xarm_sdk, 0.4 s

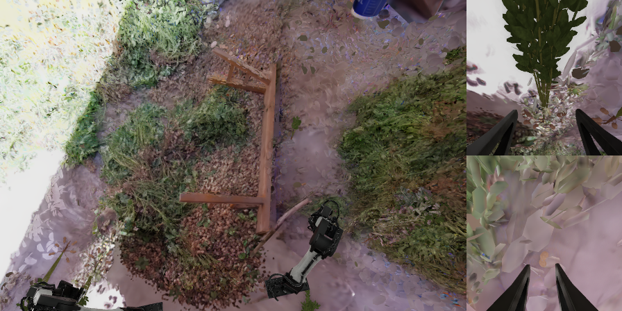R 259 -636 20, 4 -23 -97, -99 -11 -1, 38. L 175 706 59, 12 -8 -99, 46 89 -2, 85. Camera 70 -101 1520, 44 -8 -89, -18 -98 0
right.set_servo_cartesian([259.5, -635.6, 20.5, -179.3, -13.6, -83.9])
right.set_gripper_position(340)
left.set_servo_cartesian([175.0, 706.3, 58.9, -178.8, 8.3, 153.1])
left.set_gripper_position(768)

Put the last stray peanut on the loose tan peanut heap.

right.set_servo_cartesian([255.3, -634.8, 7.8, -179.8, -14.5, -95.2])
right.set_gripper_position(296)
left.set_gripper_position(765)
